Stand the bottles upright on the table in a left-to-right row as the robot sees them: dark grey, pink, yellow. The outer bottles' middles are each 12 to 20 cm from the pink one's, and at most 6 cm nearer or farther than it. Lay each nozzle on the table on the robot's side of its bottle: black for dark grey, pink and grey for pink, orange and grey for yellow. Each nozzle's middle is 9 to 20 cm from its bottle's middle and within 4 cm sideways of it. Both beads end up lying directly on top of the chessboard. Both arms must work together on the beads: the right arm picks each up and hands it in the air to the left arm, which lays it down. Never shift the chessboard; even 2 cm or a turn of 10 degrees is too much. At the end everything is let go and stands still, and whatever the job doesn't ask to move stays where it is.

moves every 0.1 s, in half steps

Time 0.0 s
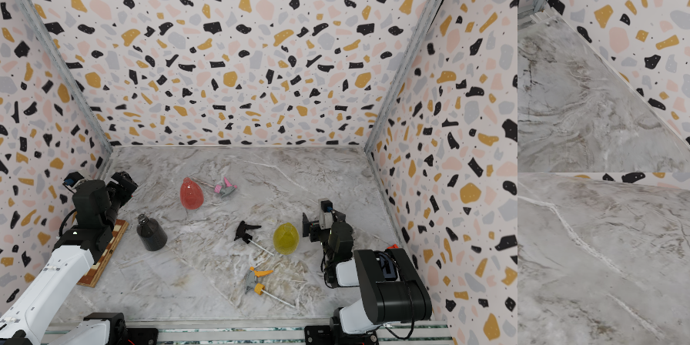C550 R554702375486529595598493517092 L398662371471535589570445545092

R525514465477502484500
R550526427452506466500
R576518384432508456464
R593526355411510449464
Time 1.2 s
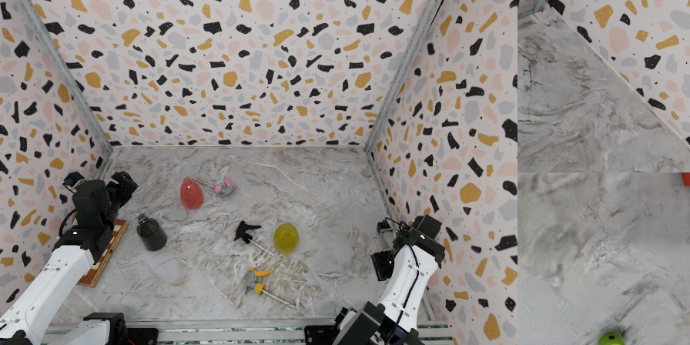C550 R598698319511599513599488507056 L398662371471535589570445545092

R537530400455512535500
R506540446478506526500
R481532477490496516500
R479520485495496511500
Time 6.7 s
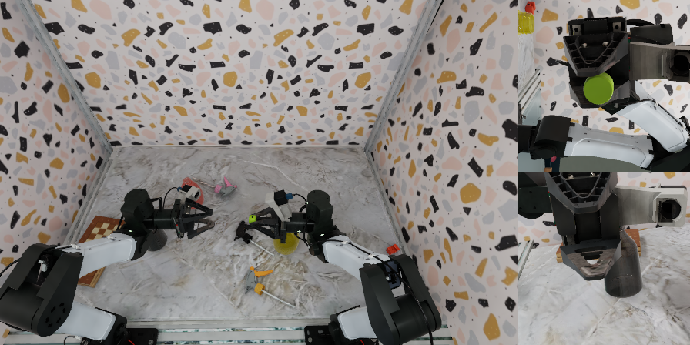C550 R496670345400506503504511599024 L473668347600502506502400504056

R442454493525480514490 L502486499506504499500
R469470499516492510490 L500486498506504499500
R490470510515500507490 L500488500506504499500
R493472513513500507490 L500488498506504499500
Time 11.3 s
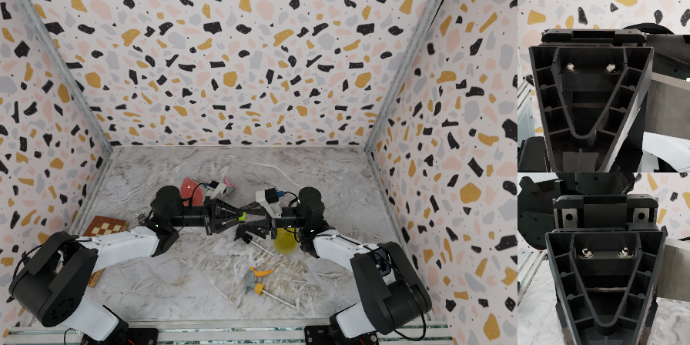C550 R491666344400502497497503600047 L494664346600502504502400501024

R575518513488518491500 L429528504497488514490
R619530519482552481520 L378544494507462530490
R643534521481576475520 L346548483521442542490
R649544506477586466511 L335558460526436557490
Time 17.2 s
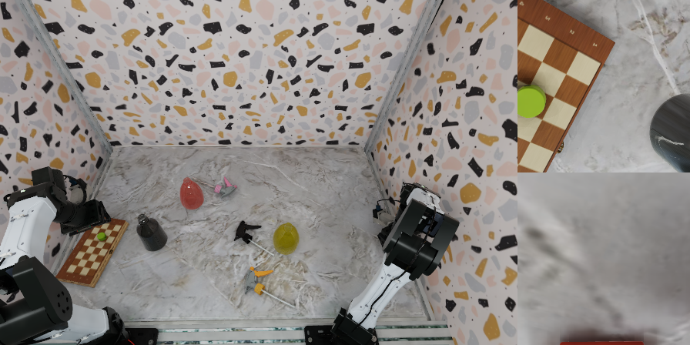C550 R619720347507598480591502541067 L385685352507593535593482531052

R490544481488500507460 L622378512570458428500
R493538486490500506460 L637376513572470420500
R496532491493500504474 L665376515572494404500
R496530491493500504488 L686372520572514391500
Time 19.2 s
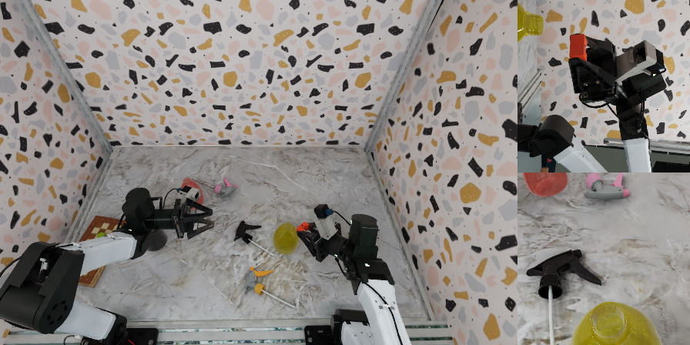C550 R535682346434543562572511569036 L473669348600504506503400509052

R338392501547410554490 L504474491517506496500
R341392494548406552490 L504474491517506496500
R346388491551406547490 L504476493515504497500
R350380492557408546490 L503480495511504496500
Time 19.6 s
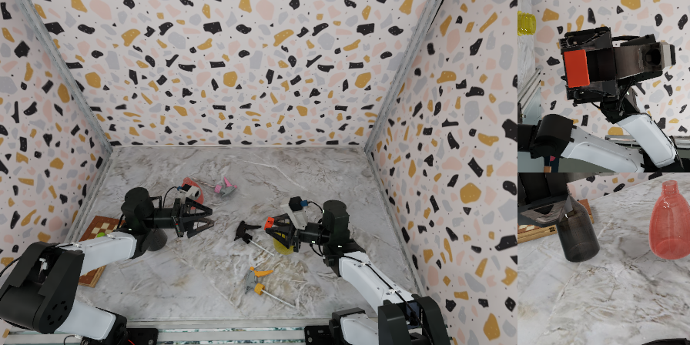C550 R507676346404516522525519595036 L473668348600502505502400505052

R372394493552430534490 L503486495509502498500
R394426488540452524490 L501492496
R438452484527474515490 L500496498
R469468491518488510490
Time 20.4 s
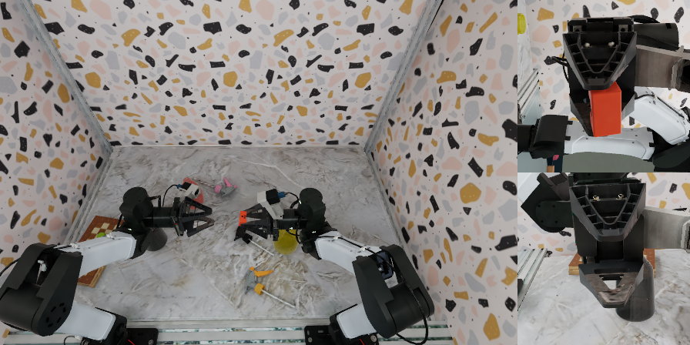C550 R492667344400503498498506600036 L473666347600501504501400501052

R495484505507498504490
R495490503505500503490
R496496499
R498498500
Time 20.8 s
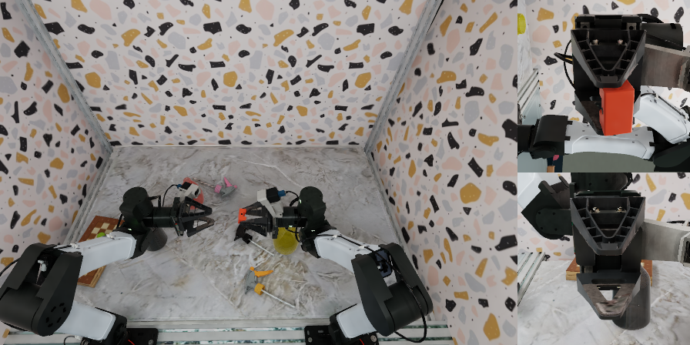C550 R491665345400501497497502600036 L473666347600501504501400501052

hold
hold
hold
L529498507498494501500
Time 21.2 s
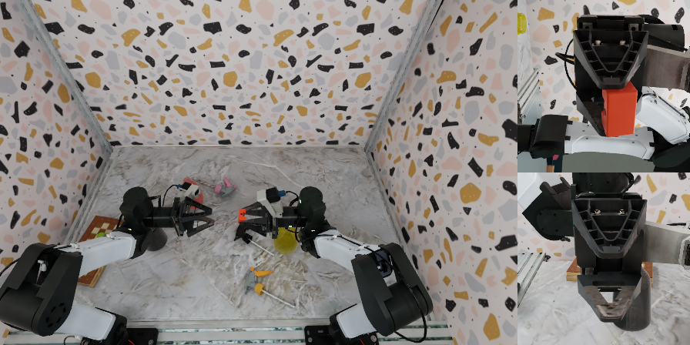C550 R491665345400501497497502600036 L473666347600502504502400502052

L557494511498490501500
L588490510498490501500
L598492512498490500500
L584502517498490501500
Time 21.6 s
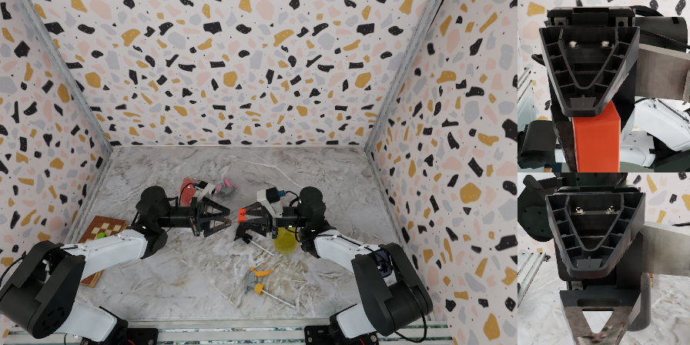C550 R491665344400501497497502600036 L488662344600501502501400499052

L570514518495492503500
L539516519493492503500
L518516519496494501500
L506516518496494501500
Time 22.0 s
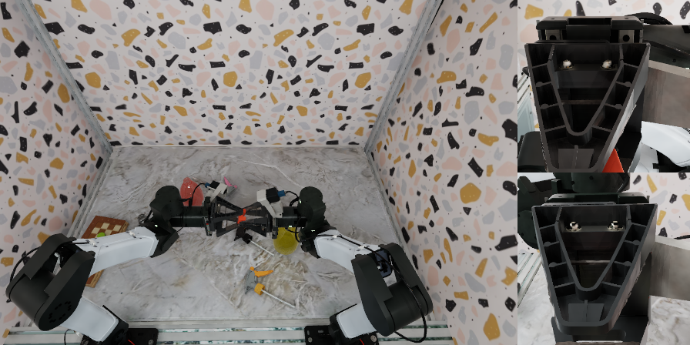C550 R491665344400501497497502600036 L494663345600502502502400500052

L504514517496494501500
L505510515498496501460
L503508515498496501460
L503512513496496501475
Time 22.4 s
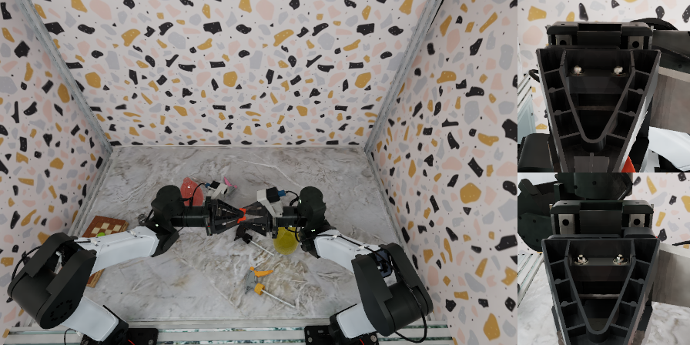C550 R491664345400501497497502600036 L494663346600503503503400501023

R500506500 L504508511498496500488
R500506500 L504508511498496500488
R500506500 L503506513498496500488
R500504500 L502506511
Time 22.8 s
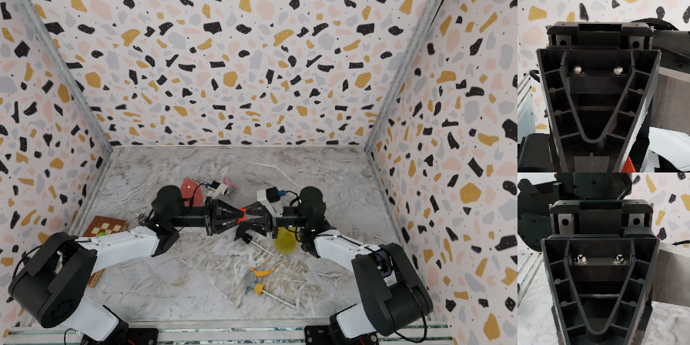C550 R491665345400501497497502600036 L494663346600503503503400501023

L502504511
L499504506
L497504503
R499502498500498500525 L495504503
R499502498500498500525 L495504503
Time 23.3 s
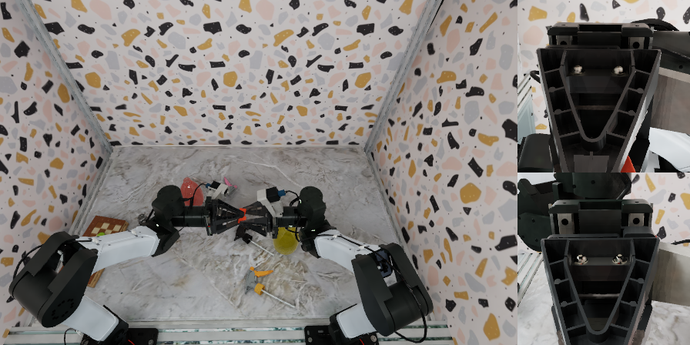C550 R491665345400501497497503600037 L494664346600503503503400502023

R499502498500498500522 L497504503
L496506499
L497506497
L497506497
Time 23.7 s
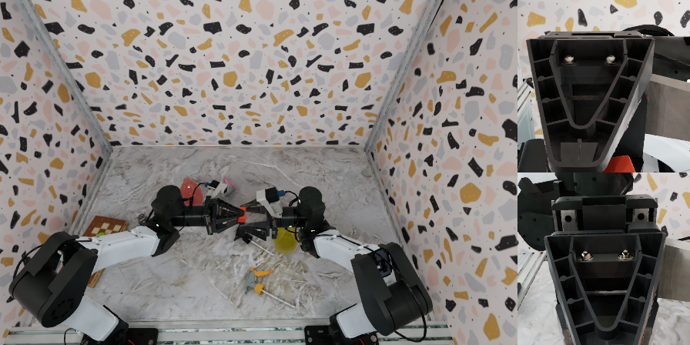C550 R491665344400501497497503600059 L494663347600502505502400500023

R501502494500496498500 L498512491497506503490
R502506490499494498500 L497518487497508505490
R532512503491506494500 L460526495498496510490
R563516519485518493500 L421536504496484516490
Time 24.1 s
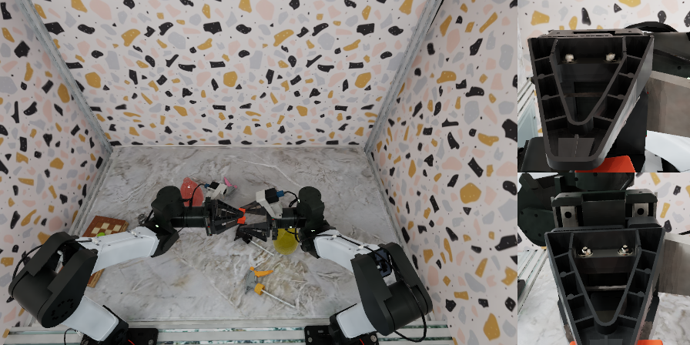C550 R491666344400503496496505600059 L494664346600503505503400501023

R570538526470544479493 L368550504511458533490
R560554526459562466493 L338548500526440547490
R538572513452562448500 L330558481530436564490
R531592509445558436500 L327578476523438577490
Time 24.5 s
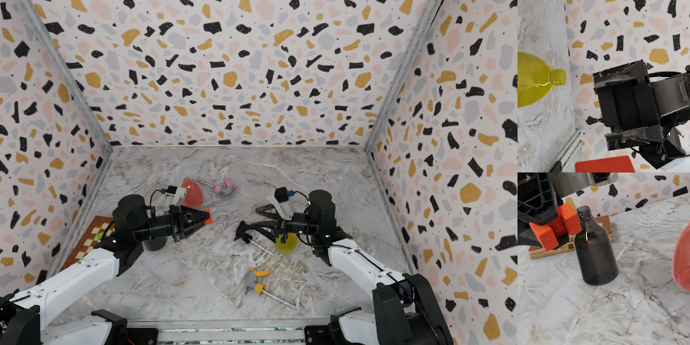C550 R500673348404520521525522594053 L467666347591518538523403490023

R532602505444550421500 L328602473506444592490
R538592503448542412500 L323620465490448598490
R544578498457530404500 L324620453474460603490
R549576493460522398500 L324600445469470606490
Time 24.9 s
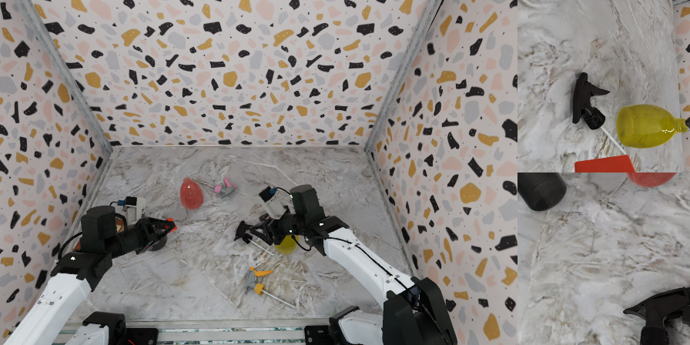C550 R501682349421555528549528582053 L442676345564546562559419500023

R551578491465510393500 L324582443462484604490
R554570488469502392500 L327574440456496603490
R534552504484492402500 L325568441443512596490
R514534518494486412500 L329570442430524589490
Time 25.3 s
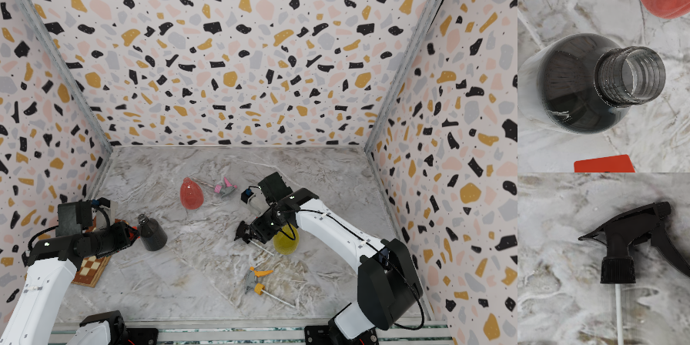C550 R503694350463592516560511579053 L411685342520582554591464521023

R499536520499488442500 L333564441421540574490
R491542521501496469500 L339558442418552561490
R506532501497500485500 L341556459424558546490
R508516492496500493500 L344554480432560536490
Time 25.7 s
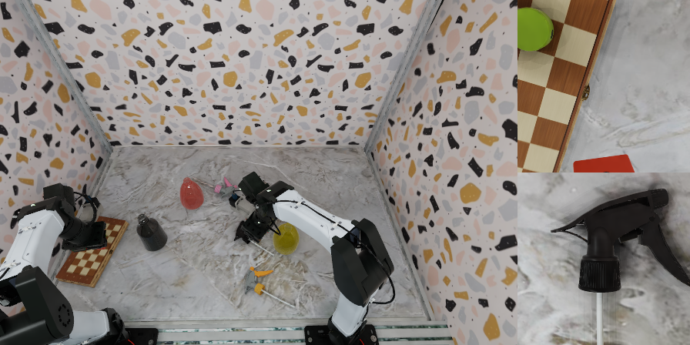C550 R501700353479597513558501582053 L383696340500599516599499511023

R506504491 L377566490457542519490
R504502491 L409574493482524506490
R504500491 L462564477491508496490
R504500493 L497556469490502491490
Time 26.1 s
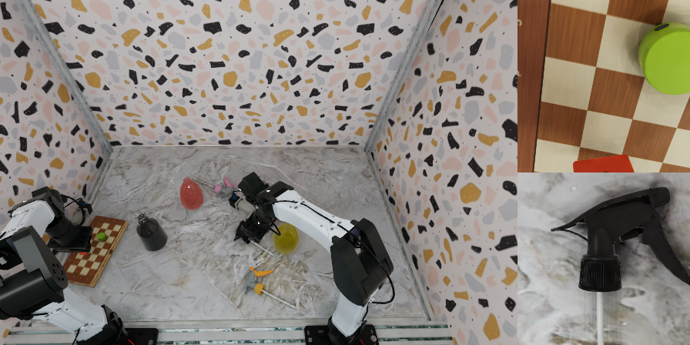C550 R502700352480597513558501582053 L369707340495600506600505502023

R506500491 L517536471488502489490
R506500493 L518518477490500491490
R504500493 L514506483492500492490
R503500495 L515504481492500492490
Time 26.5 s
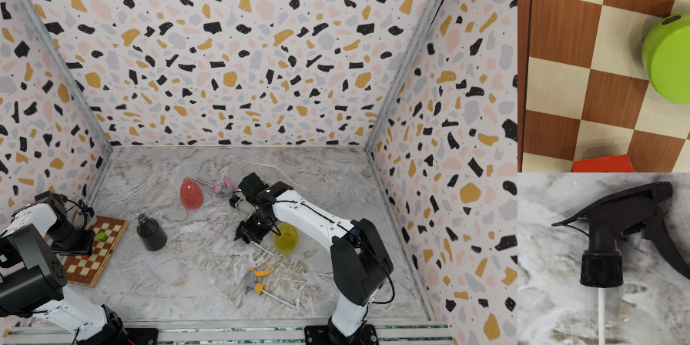C550 R502701352480597512558501582053 L369710339496600504600504501023

R503498497 L515504481492500492490
L517504481492500492490
L517504481492500492490
L514504483492500492490
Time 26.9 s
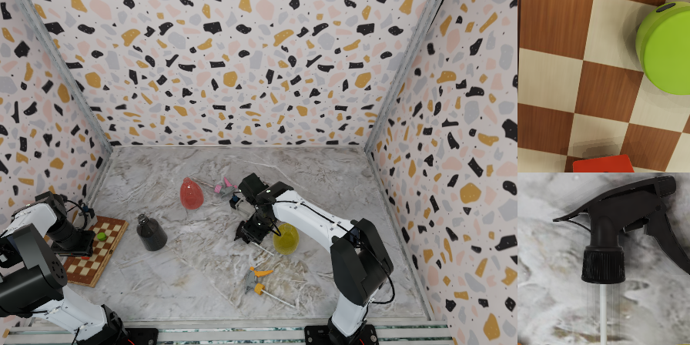C550 R502701351481597511558502582053 L370711338497600502600503501023

R500496502 L511504488495500495490
R500496502 L508502494
L505500497
hold
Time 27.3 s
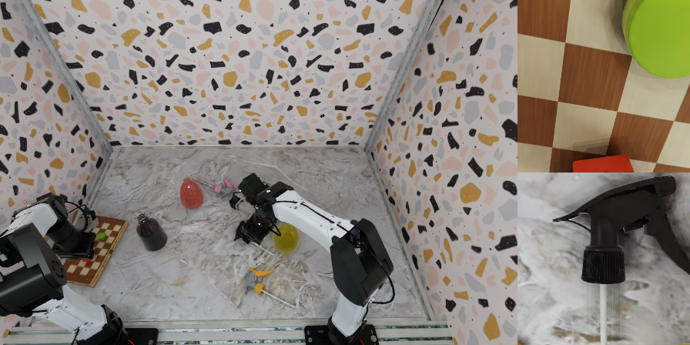C550 R502701351481597511558502582053 L371711337499600500600501501022

hold
hold
hold
L499498504
L497498503
L497498503
L497498503
L497498503
L498498501
L497498503
L498498501
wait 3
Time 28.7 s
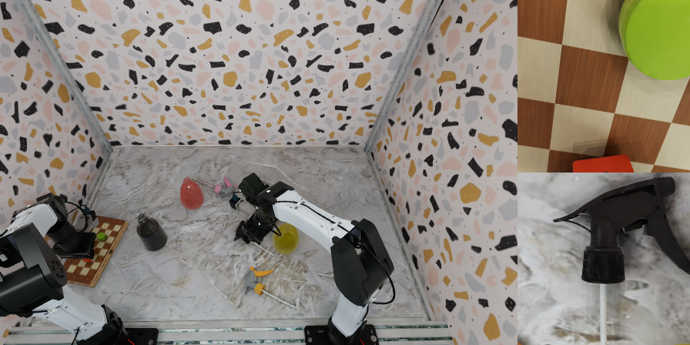C550 R502701351481597512558502582053 L371711337499600500600501501022

hold
hold
hold
R479520518503504505500 L500500500498500500522
R461540536506508508500 L500500500500500500522
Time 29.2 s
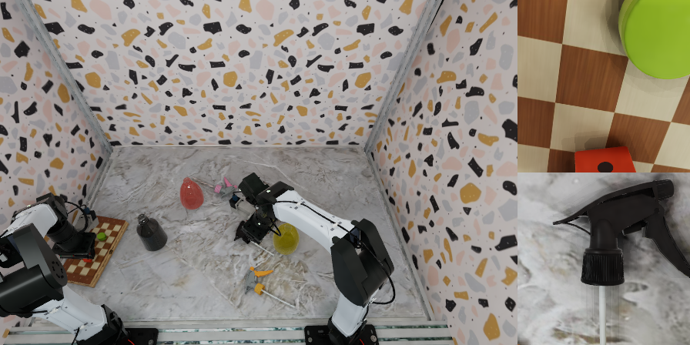C550 R501701352479597513558501582053 L371711337499600501600501501035

R451574542507508506500 L500500498499500498516
R453606536501506502500 L503500497
R466610521 L504466501
R478596513497502497500 L507434504
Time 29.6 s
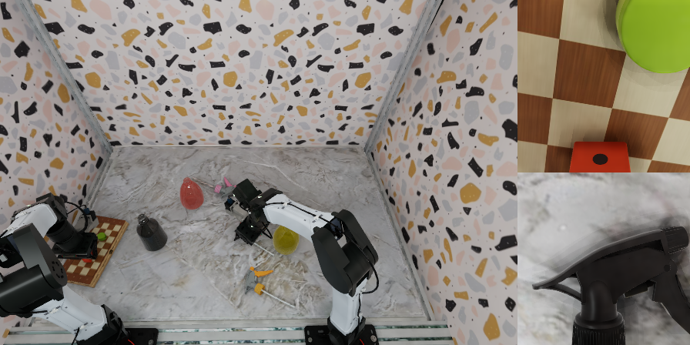C550 R496713356479597514559502580053 L371710337500600500600500501043

R488570507497502497500 L528410549507506504517
R491556502497502495500 L549402591517512508517
R500554492494502492500 L579414619519516508510
R508556483492502492500 L591428624519514505500
